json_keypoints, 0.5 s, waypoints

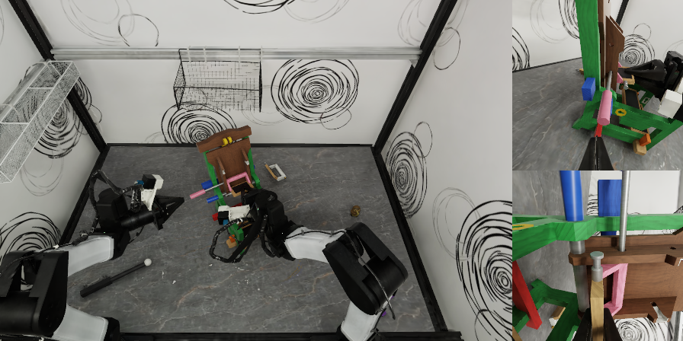R 404 -28 162, 86 44 -26, 23 12 97, 8. L 360 164 171, 56 -80 -19, -76 -59 27, 3. Camera -125 -53 897, 64 -1 -77, -1 -100 1
{"right": {"points": [301.2, -81.1, 192.8, 401.0, -29.4, 148.6, 407.4, -26.2, 175.3]}, "left": {"points": [292.3, 260.1, 193.8, 351.1, 156.7, 174.0, 368.5, 170.4, 167.8]}}

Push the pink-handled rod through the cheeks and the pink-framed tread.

{"right": {"points": [301.1, -81.0, 192.9, 401.9, -29.0, 152.4, 406.5, -26.7, 171.7]}, "left": {"points": [296.9, 254.4, 196.5, 353.1, 149.4, 177.5, 371.3, 162.9, 171.4]}}
